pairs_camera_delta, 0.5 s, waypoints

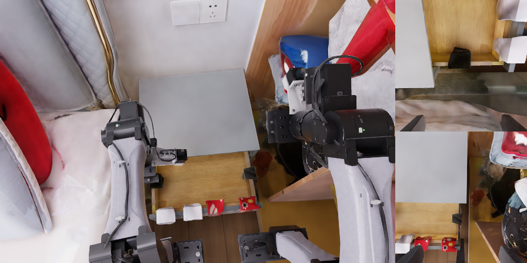R 205 -19 584, -4 -7 100, 99 -10 3, 74. L -141 103 725, 1 40 92, 10 91 -40, 74. Camera 844, -2 -39 -92

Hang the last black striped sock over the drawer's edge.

done
